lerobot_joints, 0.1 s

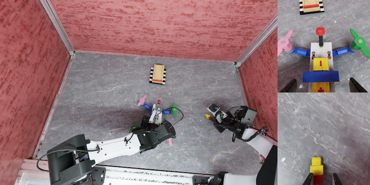R joints -18 90 36 -5 -26 -61, 332 -337 28, 57 28 -77, 69 -68 26, 27. L joints -63 98 58 -12 -37 -39, 273 -17 103, 76 -16 -63, -21 -98 0, 74. Camera 25 54 827, 47 3 -88, 8 -100 1
{"right_j1.pos": -18.2, "right_j2.pos": 90.1, "right_j3.pos": 35.7, "right_j4.pos": -5.4, "right_j5.pos": -26.5, "right_j6.pos": -61.3, "right_grip.pos": 28, "left_j1.pos": -63.4, "left_j2.pos": 98.0, "left_j3.pos": 57.6, "left_j4.pos": -11.7, "left_j5.pos": -36.7, "left_j6.pos": -38.7, "left_grip.pos": 77}

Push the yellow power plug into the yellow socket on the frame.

{"right_j1.pos": -18.3, "right_j2.pos": 90.9, "right_j3.pos": 35.3, "right_j4.pos": -6.9, "right_j5.pos": -26.0, "right_j6.pos": -61.8, "right_grip.pos": 28, "left_j1.pos": -63.4, "left_j2.pos": 98.0, "left_j3.pos": 57.6, "left_j4.pos": -11.7, "left_j5.pos": -36.7, "left_j6.pos": -38.7, "left_grip.pos": 77}
